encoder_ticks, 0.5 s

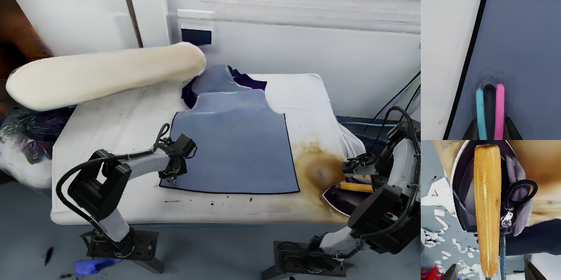R joints -32 90 81 -77 10 -116, 226 -491 166, -3 -19 -98, 99 -12 -1, 59. L joints -31 96 50 -33 -16 -47, 285 191 20, 31 14 -94, 31 -95 -4, 22. Camera -143 19 934, 53 3 -84, 7 -100 1
1678,3075,2964,1177,2166,729,59,1693,3139,2616,1672,1868,1514,22

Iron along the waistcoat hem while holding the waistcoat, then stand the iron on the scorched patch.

1674,3074,2837,1301,2166,729,58,1620,3302,2977,1491,1850,1439,0
